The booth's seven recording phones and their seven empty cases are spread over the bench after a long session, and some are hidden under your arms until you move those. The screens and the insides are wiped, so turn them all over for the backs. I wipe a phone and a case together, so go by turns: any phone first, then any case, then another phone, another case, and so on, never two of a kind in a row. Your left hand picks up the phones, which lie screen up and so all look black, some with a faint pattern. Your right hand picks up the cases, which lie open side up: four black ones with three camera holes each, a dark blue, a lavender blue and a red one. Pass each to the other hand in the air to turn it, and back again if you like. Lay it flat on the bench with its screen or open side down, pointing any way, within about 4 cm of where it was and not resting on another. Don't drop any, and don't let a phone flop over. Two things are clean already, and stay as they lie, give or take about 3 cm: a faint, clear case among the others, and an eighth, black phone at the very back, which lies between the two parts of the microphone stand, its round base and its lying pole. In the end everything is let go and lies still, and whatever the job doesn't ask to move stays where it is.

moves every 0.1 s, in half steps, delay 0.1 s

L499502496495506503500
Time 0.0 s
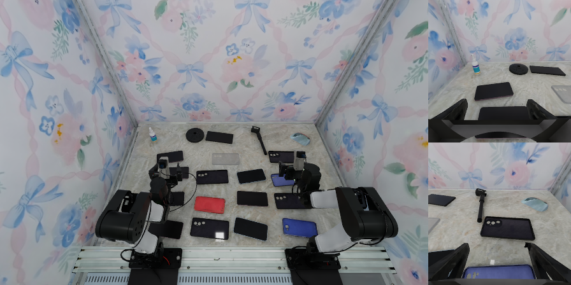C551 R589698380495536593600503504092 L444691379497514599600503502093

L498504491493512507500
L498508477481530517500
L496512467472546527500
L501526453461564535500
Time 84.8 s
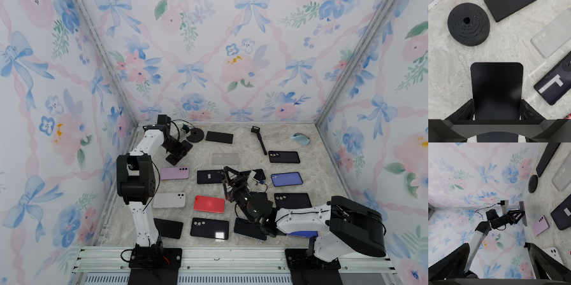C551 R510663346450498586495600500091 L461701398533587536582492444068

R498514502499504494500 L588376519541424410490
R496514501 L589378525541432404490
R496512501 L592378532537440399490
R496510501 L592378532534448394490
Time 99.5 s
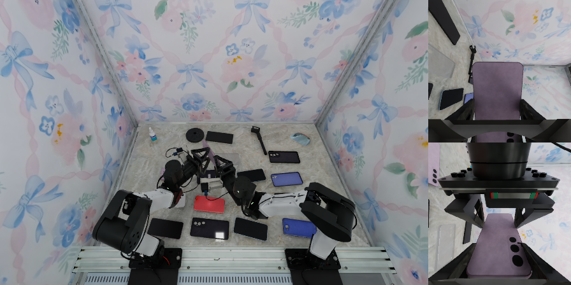C551 R502671362451502587500400502068 L498669377569499572497400501068

R500498500500500500524
R503500493500500500522
R507502487 L500494500
R524504462 L496496509507498507490
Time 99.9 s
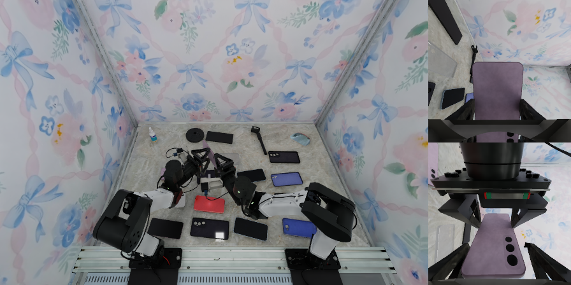C551 R502670362451501587502400502091 L498670377569500572498400503068

R536506438 L494500521507496516490
R542510431494504501500 L483514548513494541490
R542508441489506504500 L474524572518492565490
R532520494473514515500 L458536584521494585490
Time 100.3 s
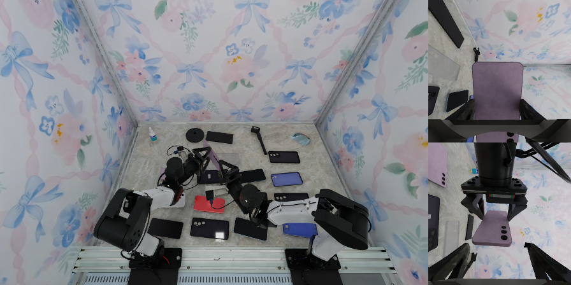C551 R507669353449501586502400502091 L498671380569505573507400500068

R526538535457520520500 L446552583520496599490
R521558573442526528500 L434564569515504607490
R523562596433532534500 L430570558509512612490
R532568602429538540500 L425568541504522611490
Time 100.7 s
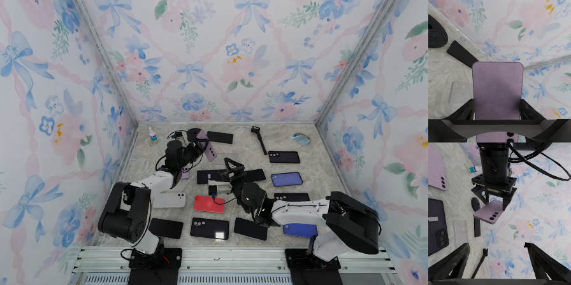C551 R511668359458509590523405520091 L489676396559528576554417488068

R535584594423538540500 L422562526502530610490
R548594582421542542500 L418560513496540607490
R557594576422546544500 L418558505493546604490
R569590566424552549500 L419564509487556599490
